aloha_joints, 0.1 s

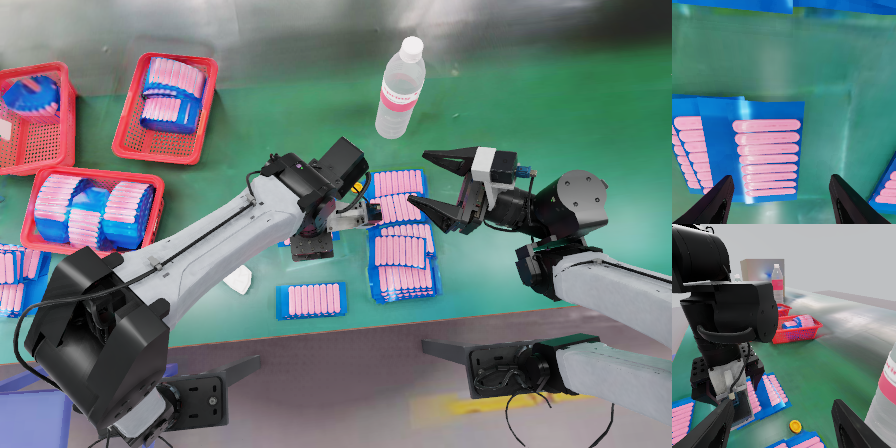R joints 6 84 18 65 -58 0, 294 -136 180, 44 90 -1, 90 -44 -2, 71. L joints -47 116 84 -57 -3 41, 266 40 38, 6 2 -100, -100 -3 -6, 71. Camera 101 12 700, 25 -2 -97, -10 -100 0
[-0.818, 2.020, 1.460, -0.987, -0.048, 0.721, 0.75, 0.110, 1.469, 0.308, 1.135, -1.009, -0.008, 0.76]

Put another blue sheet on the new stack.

[-0.801, 2.041, 1.468, -0.970, -0.053, 0.743, 0.76, 0.110, 1.469, 0.308, 1.135, -1.009, -0.008, 0.76]
